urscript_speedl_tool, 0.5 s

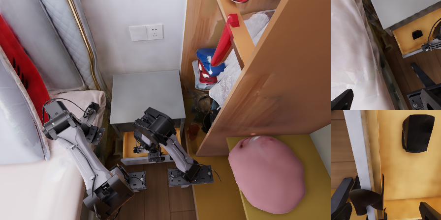R -76 1051 280, 5 100 7, -8 -7 99, 91. L -323 696 270, -3 95 33, 94 14 -32, 91. Camera 903, -1 88 47, 100 2 0

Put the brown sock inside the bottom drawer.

speedl(in_tool([-0.038, -0.037, -0.004, 0.08, 0.00, 0.00]), a=5) # right
rq_move(0) # right
speedl(in_tool([0.000, 0.000, 0.000, 0.00, 0.00, 0.00]), a=5) # left
rq_move(0) # left
